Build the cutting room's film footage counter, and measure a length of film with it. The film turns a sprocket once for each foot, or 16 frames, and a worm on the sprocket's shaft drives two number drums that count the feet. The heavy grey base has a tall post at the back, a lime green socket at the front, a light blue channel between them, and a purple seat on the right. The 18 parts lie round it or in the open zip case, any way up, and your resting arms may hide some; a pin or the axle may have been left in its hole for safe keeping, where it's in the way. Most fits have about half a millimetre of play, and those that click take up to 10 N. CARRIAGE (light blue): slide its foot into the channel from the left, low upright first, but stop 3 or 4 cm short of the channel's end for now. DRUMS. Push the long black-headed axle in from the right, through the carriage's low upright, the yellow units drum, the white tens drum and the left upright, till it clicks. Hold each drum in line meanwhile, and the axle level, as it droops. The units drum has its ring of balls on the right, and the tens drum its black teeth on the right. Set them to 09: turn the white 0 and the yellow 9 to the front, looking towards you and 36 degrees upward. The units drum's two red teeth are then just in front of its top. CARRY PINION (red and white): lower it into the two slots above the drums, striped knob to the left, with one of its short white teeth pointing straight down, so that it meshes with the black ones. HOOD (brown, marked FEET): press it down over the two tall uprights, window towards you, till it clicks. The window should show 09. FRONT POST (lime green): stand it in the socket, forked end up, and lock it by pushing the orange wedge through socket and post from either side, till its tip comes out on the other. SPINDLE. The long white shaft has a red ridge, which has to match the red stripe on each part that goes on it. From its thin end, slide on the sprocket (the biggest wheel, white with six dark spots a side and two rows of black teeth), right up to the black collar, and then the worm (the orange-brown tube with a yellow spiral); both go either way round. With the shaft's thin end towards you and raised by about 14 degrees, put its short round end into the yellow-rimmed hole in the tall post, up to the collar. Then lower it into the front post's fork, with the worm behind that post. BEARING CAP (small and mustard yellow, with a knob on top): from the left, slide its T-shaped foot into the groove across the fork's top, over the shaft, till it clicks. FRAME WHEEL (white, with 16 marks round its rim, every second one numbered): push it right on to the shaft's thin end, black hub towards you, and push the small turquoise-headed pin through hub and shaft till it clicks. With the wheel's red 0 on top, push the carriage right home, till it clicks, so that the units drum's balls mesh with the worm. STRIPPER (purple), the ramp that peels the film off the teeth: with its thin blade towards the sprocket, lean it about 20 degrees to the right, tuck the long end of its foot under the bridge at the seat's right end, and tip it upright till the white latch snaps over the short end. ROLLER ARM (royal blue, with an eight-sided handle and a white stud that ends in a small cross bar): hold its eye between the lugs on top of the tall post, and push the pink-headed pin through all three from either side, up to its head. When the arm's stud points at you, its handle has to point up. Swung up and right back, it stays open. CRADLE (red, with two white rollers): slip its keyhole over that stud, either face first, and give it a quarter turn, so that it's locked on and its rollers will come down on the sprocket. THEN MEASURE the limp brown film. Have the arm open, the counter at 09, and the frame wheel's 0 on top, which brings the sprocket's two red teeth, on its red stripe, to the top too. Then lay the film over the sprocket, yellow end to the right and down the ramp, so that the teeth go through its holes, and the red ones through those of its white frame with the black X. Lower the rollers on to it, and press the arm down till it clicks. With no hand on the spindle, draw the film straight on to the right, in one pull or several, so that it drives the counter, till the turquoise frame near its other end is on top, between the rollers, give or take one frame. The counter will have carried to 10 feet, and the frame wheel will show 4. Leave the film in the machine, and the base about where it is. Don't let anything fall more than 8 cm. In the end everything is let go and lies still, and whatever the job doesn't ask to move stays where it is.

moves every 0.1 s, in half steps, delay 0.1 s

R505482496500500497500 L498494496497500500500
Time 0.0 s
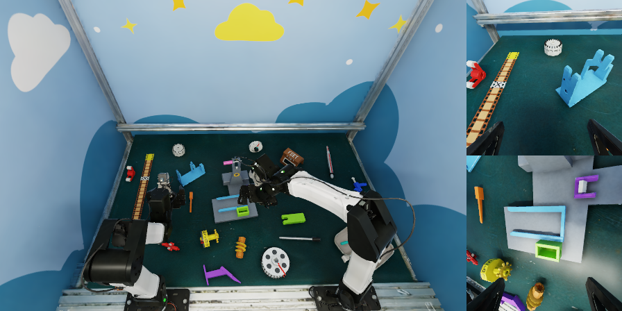C552 R522704356461591513591537518091 L443709376484544589599506514092

R511464491 L496488495494498501500
R510446492 L496476495
R507428497 L497464500
R503416500 L497458505
R504414498 L498456506
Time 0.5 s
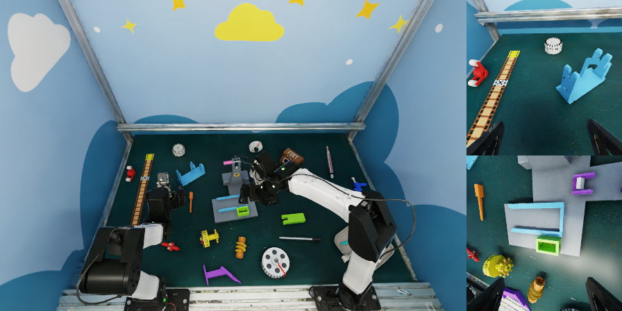C552 R523699356462592511592535518091 L442706374484546587599507514092

R507414493 L497456505
R509416494 L498456503
R513418492502500497500 L498456503
R517422493 L498454503
R527420492506502492500 L498452503
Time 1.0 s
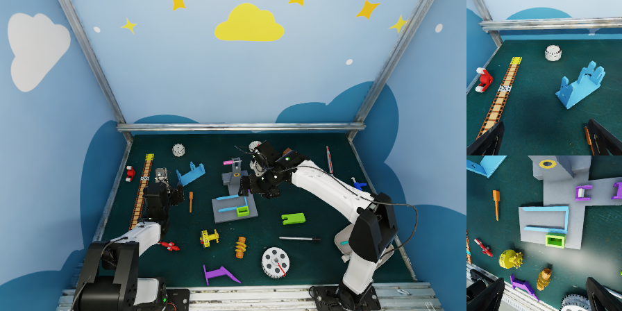C552 R522686357462592512592536518091 L442700375484546587599507514092

R536422494509502487500 L498450503
R558422497513504485500 L498454503
R573422500516504484500 L498458503
R585424501516504484500 L498462503
R593420504518504485500 L499460502
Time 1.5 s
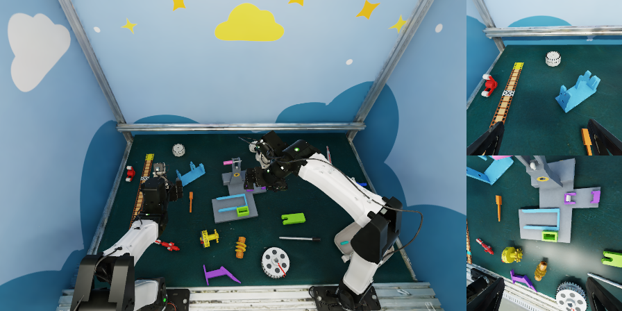C552 R530676357469593518594528517091 L442693375484547587599507514092

R594422505519504487500 L498456503
R597426502519502487500 L498454503
R572444499515500489500 L498462503
R570446498515500489500 L498464503
R573446500515500489500 L497462500
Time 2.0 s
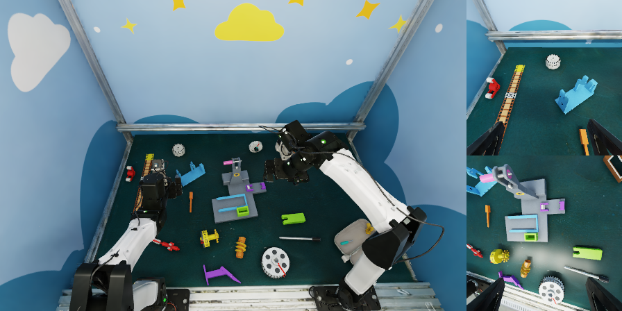C552 R544667359475593526596521516091 L442689375484547587599507514092

R588438503518502488500 L498454503503500500500
R570444501517502490500 L498456503
R570442498517502490500 L499460502500500500500
R574444499517500490500 L500466497497500500500
R588442503518502488500 L498464496496500499500
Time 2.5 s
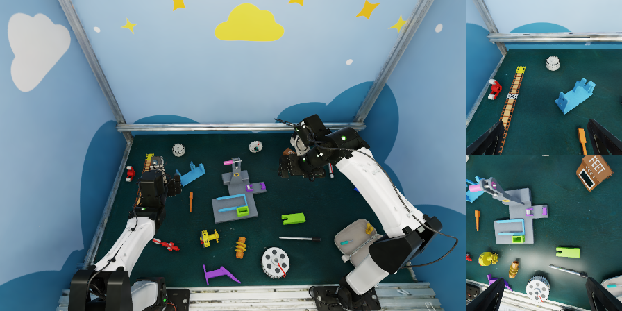C552 R557661361481593532598515514091 L443685374484549586599508514092

R572450499515502489500 L500468497
R568446497517502490500 L500466497496500499500
R572446499518502488500 L501464496494500498500
R587442502519504487500 L503456495492500497500
R570448501517504490500 L503462495
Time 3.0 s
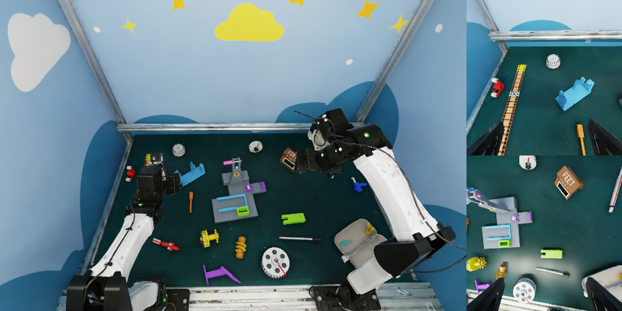C552 R571655364488591540599509510091 L443681374484553583599508514092

R567448498520506489500 L506464492492502497500
R572448499520508489500 L508464486491502496500
R575448501521510488500 L508458489491502496500
R566452497518508488500 L513452485489502495500
R549456493518506488500 L514450480485502494500
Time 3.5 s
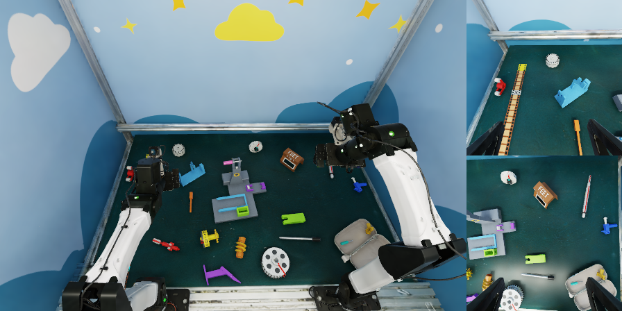C552 R584649366496588547600503504091 L443675373485558580599508513092

R532464493516502492500 L519448477482502495500
R520470492512502494500 L521452473477502494500
R513474495511500495500 L524462470475504494500
R510480497510500497500 L521472466470502494500
R510480497510500497500 L524474463470502494500
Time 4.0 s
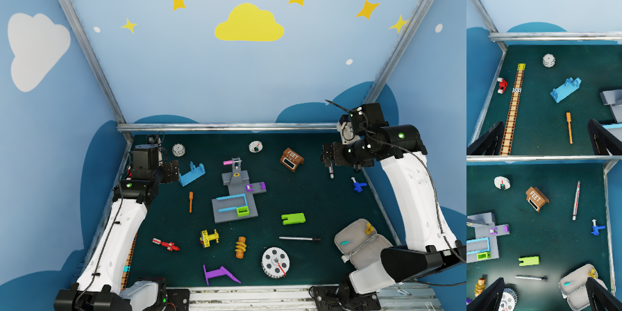C552 R587647365499587549600500503091 L446663370488565575599507510092

R510480497508500499500 L524472463470502494500
R508482496507502497500 L524470463470504494500
R504488498 L522470462469502493500
R502492501 L523472460467504494500
R499494502 L524474458467504494500
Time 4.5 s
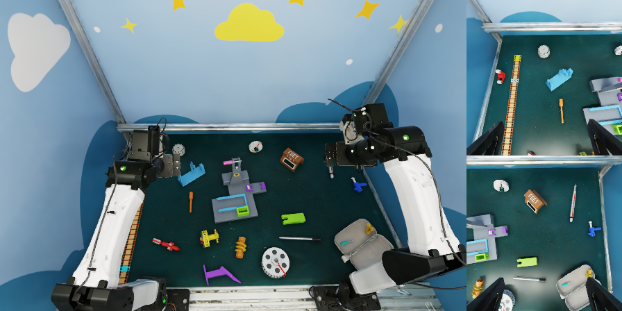C552 R589646365500586552600498502091 L450654366491575566600505507092

R497494500 L522478459467504494500
R497496500 L519482462472502495500
L516488467476502496500
L515492472479502495500
L512492479483502496500
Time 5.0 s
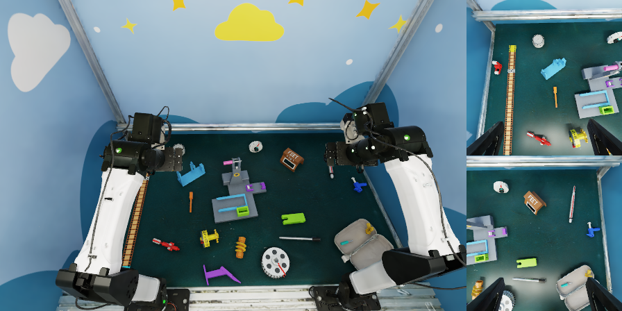C552 R589645365500585552600498502091 L454648363495583556600504504092

L512490486485502497500
L511492488488502496500
L507490493491500496500
L505490496492500497500
L503490500494498498500
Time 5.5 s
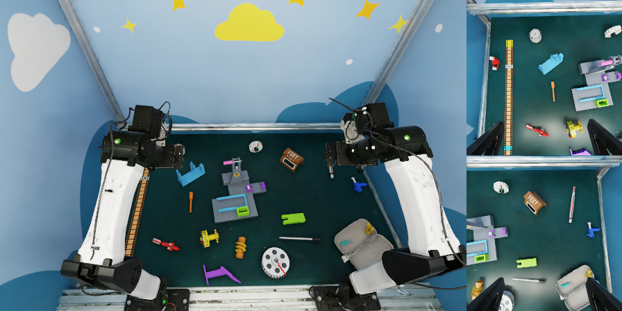C552 R589645365500585553600498502091 L455645363496585552600503503092

L502496497
L502500494
L500502493
L501500496
L502498497
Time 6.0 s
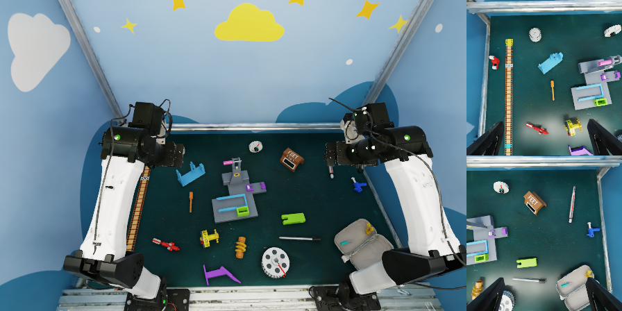C552 R589645365500585553600498502091 L455645363496586551600503503092

hold
hold
hold
hold
hold
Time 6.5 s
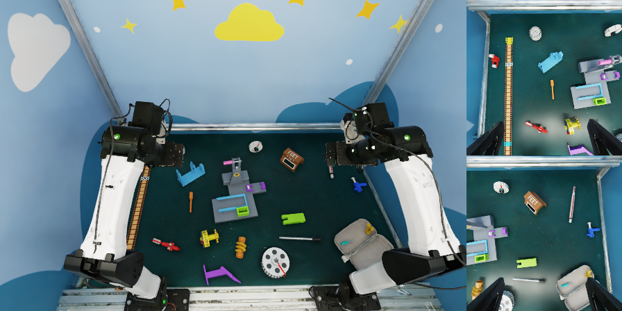C552 R589645365500585553600498502091 L455645362496587550600502504092

hold
hold
R483494510510486507500 L510500514508516499460
R468488521518472513500 L518500527517530497460
R453500521523460516500 L512522538520540497478
R446512518526454518500 L503534541523544499500
